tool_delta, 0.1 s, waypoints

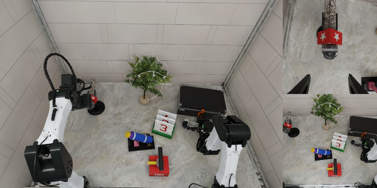R 383 870 561, 18 22 96, 17 95 -25, 14. L -286 696 516, 3 86 51, 99 -10 11, 66. Camera 922, 1 76 65, 100 -1 0

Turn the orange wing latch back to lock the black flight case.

R497498500501500494496 L500500500500500500501
